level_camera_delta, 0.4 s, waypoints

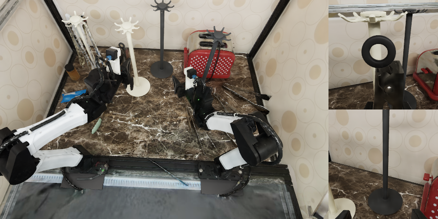R 88 652 531, -40 1 92, 92 1 40, 63. L -148 545 520, 29 2 96, 96 2 -29, 27. Camera 862, 2 88 48, 100 -2 0

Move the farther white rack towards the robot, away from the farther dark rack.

R573508479499516499505 L503482513505491498473
